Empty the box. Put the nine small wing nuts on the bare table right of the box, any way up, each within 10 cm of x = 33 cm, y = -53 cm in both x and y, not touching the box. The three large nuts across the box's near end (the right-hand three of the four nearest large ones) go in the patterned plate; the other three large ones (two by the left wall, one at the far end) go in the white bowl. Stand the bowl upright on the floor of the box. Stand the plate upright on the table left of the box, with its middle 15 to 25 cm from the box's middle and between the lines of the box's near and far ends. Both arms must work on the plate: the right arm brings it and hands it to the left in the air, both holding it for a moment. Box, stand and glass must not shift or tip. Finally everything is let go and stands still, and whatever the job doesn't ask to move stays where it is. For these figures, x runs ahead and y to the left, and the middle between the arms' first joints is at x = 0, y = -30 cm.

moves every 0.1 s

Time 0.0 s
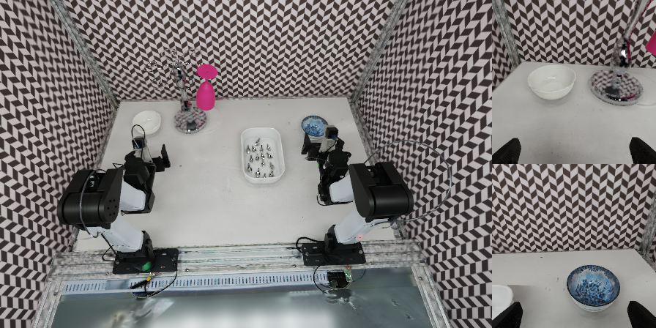C557 R569681401496507600600503504092 L417690393489518598599497511091

R492502499492500499460
R484503498484499499460
R478503498478499499460
R477507499474499498475
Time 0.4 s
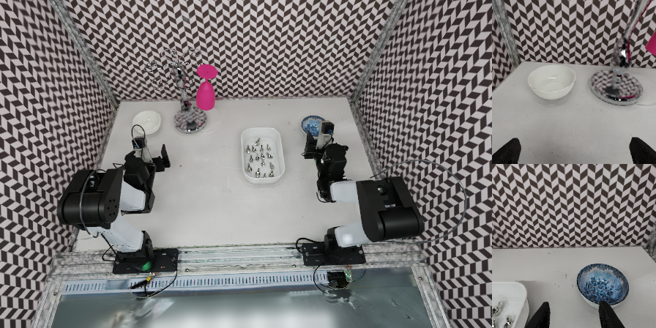C557 R563677401492515599600502507038 L417690393489518598599497511091

R480522497468501497485
R481532493464502497500
R482531490463502497500
R483525488465502497500
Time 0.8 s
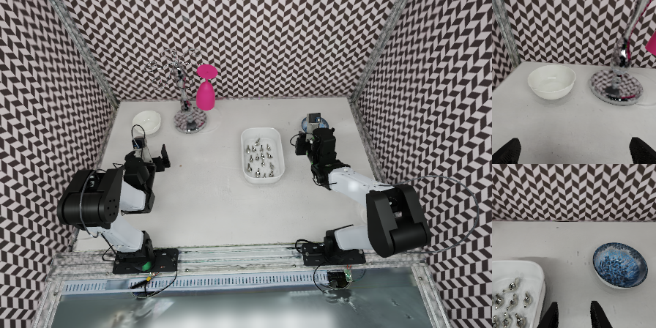C557 R554680401491543590600501510029 L417690393489518598599497511091

R483521487467502496500
R482522486467502496500
R482525485466502496500
R483523484466502496500
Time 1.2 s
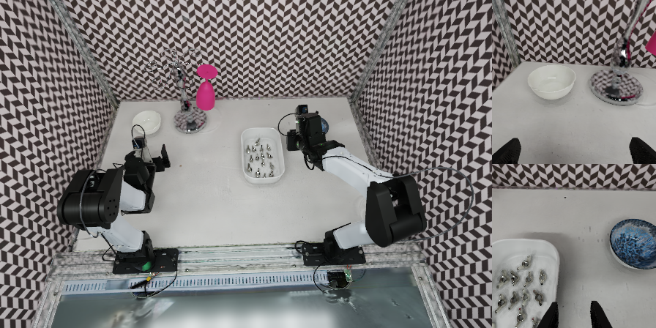C557 R546683400491566574599501511029 L417690393489518598599497511091

R484519483467502496500
R483516482468501496500
R482515481468501496500
R481515480468500496500
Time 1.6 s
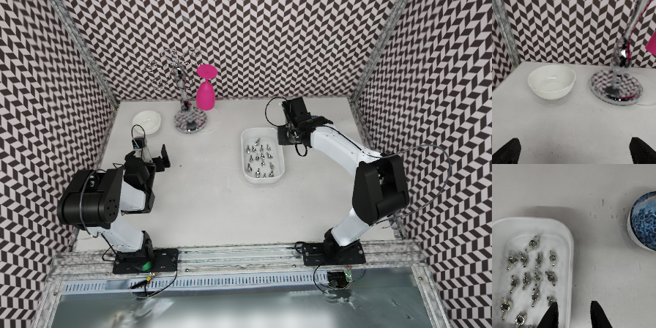C557 R539685399494584554599500511029 L417690393489518598599497511091

R480514479467500496500
R481514477467499496500
R483512476468499496500
R486511474471500496500
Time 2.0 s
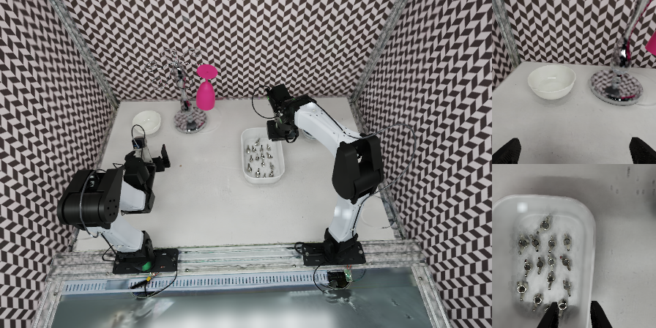C557 R531688398496595530599500513029 L417690393489518598599497511091

R489509474474500497500
R495506476481500497500
R496505479483500497500
R496503482485500497500
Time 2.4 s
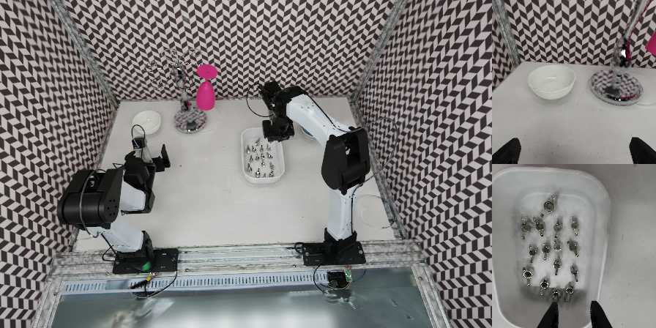C557 R529689395497599515599501513029 L417690393489518598599497511091

R493503485485500497500
R492505484484500497500
R493505483484500497500
R496504483486500497500
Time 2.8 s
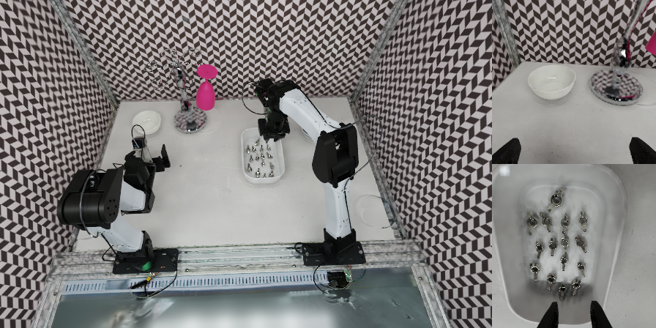C557 R525689395498600506599501513029 L417690393489518598599497511091

R500503483489500497500
R502502484491500497500
R502501487493500498500
R501501489494500498500
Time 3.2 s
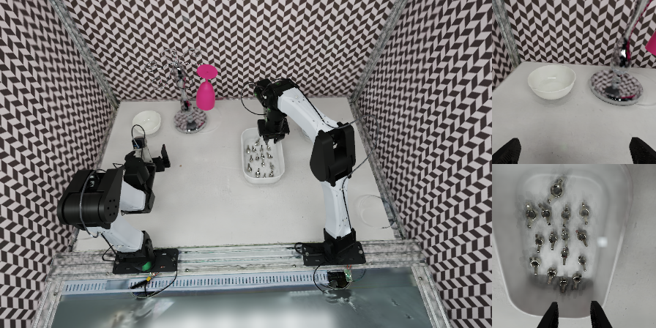C557 R525689394499600502599501513029 L417690393489518598599497511091

R501502490495500498500
R501502492496500498500
R500501494497500499500
R500501497
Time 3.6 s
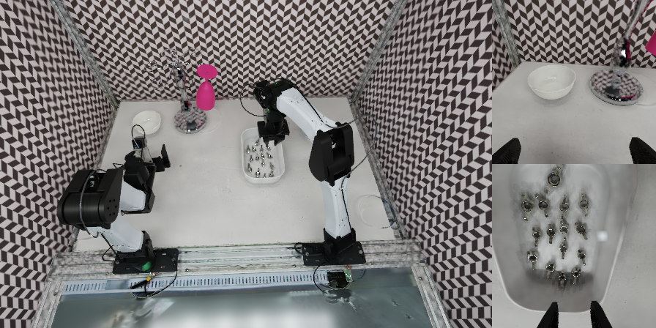C557 R526690391500600498599500513029 L417690393489518598599497511091

hold
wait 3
R501508499501497499500
R502516497501494498500
R503528498501489497500
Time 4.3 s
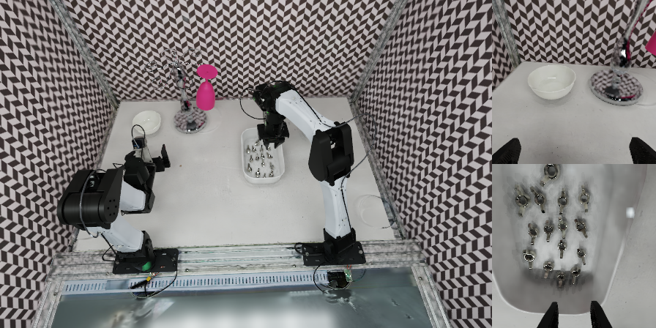C557 R526694389502600494599499515029 L417690393489518598599497511091

R503531501503484496500
R502520507506486498500
R501518509507485498491
R501517510507485498491
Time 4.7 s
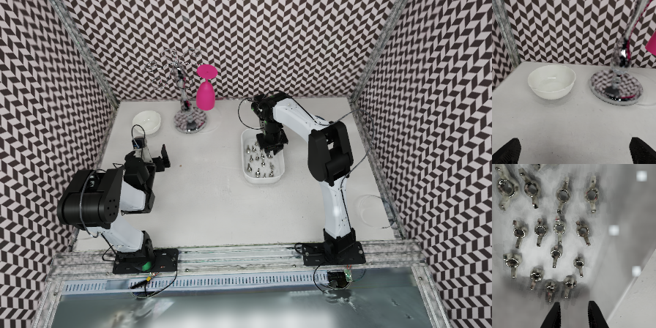C557 R527703389505600495596496526023 L417690393489518598599497511091

R502518508506485497495
R502512507505488498500
R502511507505490498500
R503511506504492498500
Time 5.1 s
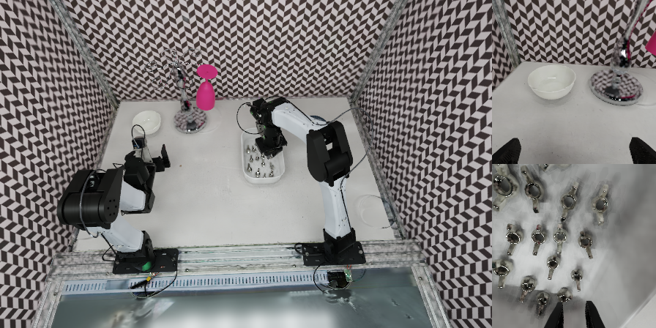C557 R527707389507600498594495535021 L417690393489518598599497511091

R503512505503494498500
R503511504503495498500
R503511504502495498500
R503513502502495498500
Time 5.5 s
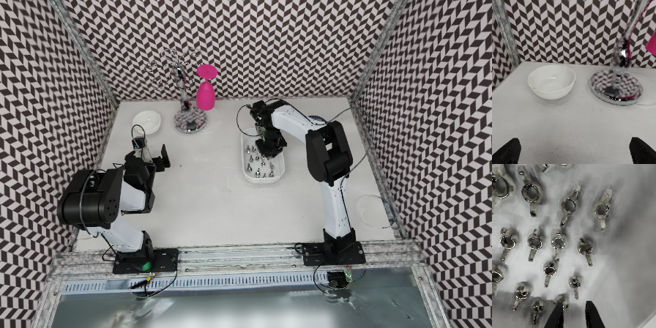C557 R527709390507600499592494538021 L417690393489518598599497511091

R503513502502495498500
R503512502501496498500
R502508502501496499500
R502505502501497499500
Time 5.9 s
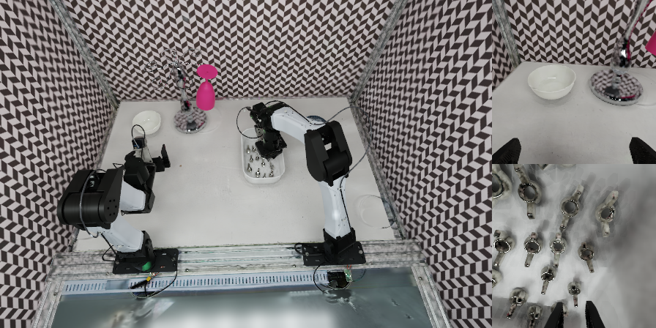C557 R527712390508600500591493540021 L417690393489518598599497511091

R502504502501497499500
R503504501
R503504501
R503504501
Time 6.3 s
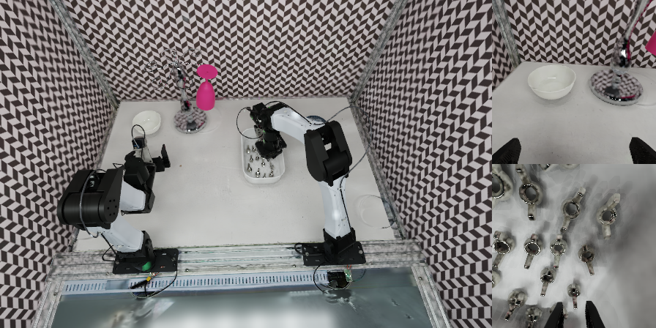C557 R528712390508600500590493542021 L417690393489518598599497511091

R502502501
hold
hold
hold
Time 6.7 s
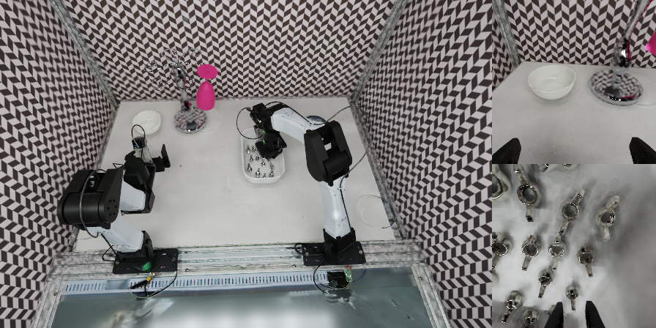C557 R528712391508600501590492543021 L417690393489518598599497511091

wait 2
R501505498
R501509498
R501511498
R499509500
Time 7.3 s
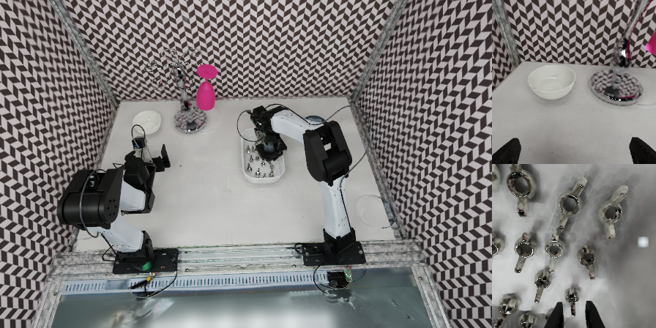C557 R529715390509600500590492543021 L417690393489518598599497511091

R499508501
R500508501
R500509501
R500507501
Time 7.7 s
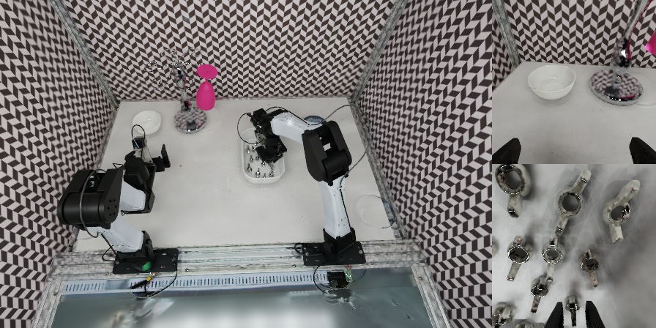C557 R529717389509600500590492543021 L417690393489518598599497511091

R500504502
R500502502
hold
hold
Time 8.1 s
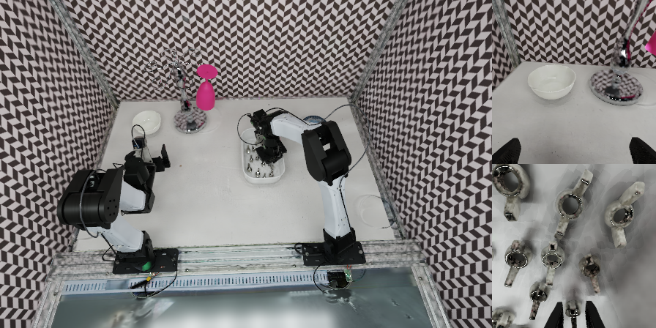C557 R529719389509600501590492543021 L417690393489518598599497511091

hold
hold
R500500500500501500480
R500500500500501500480
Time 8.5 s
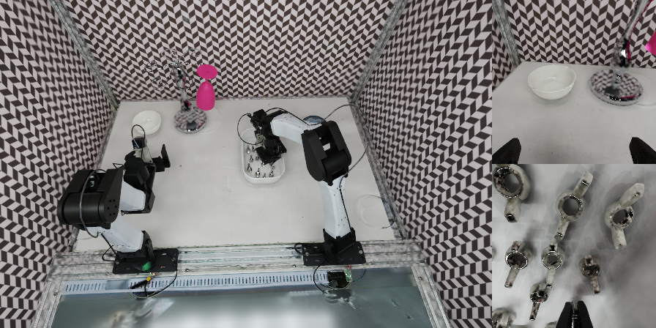C557 R529719389509600501590492543006 L417690393489518598599497511091

R500500500500501500494
R500500500500501500495
R500500500500501500495
R500500500500501500495
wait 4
R500483500
R500466500500501500495
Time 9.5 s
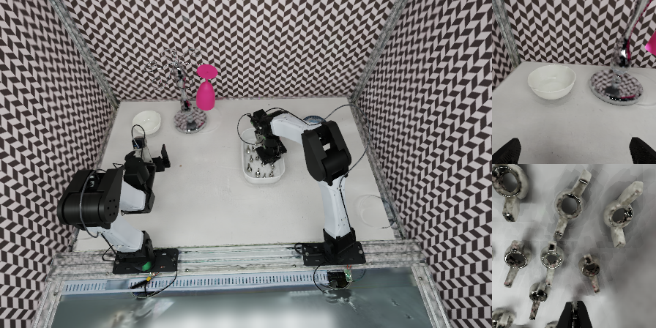C557 R529719389509600501590492542006 L417690393489518598599497511091

R500445500500503501495
R499428501501504502495
R515427500500505503495
R530430498499506503495
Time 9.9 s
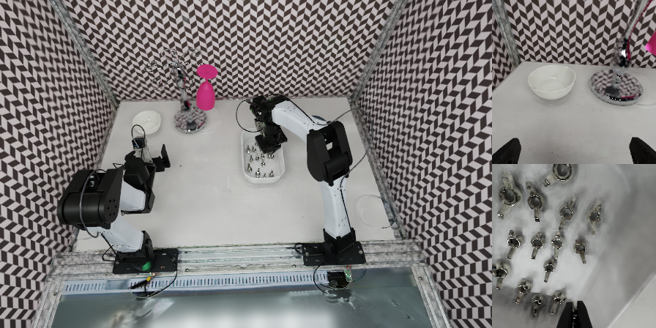C557 R528703393508600501592492539006 L417690393489518598599497511091

R545450497498506503495
R549468499498504502495
R546481499498501503495
R527486497499498503495
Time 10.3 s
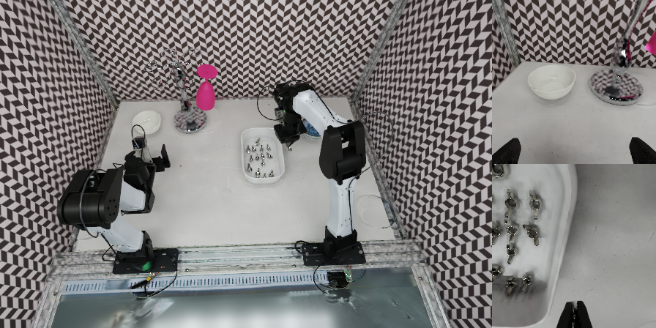C557 R545696396508600498595493529006 L417690393489518598599497511091

R526489498500497503495
R529490500501498504495
R535491503502499504495
R535501506503500504495
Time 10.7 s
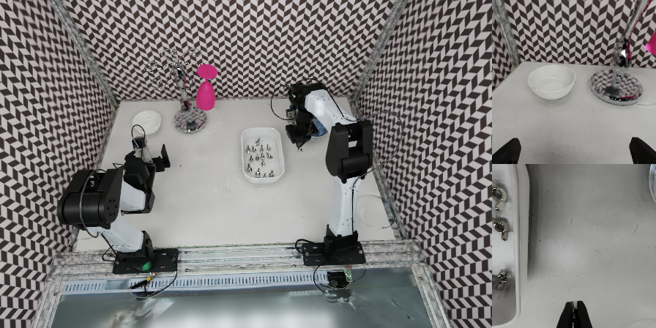C557 R555698396506600494596495527006 L417690393489518598599497511091

R529511508504500504495
R521519507504499504495
R516523510505499505495
R512523511506498505495
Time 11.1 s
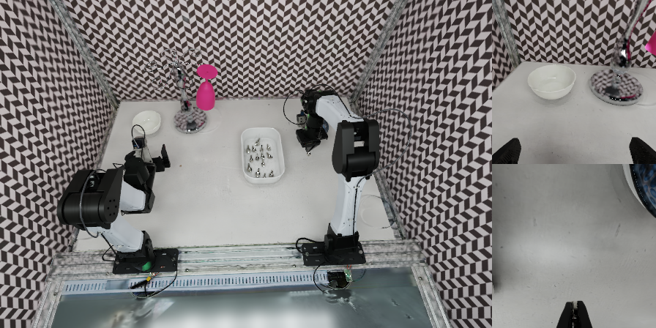C557 R564706396505600494597497524006 L417690393489518598599497511091

R511522512505499504495
R509520511504499504495
R504514510504498503495
R502512507503498503495
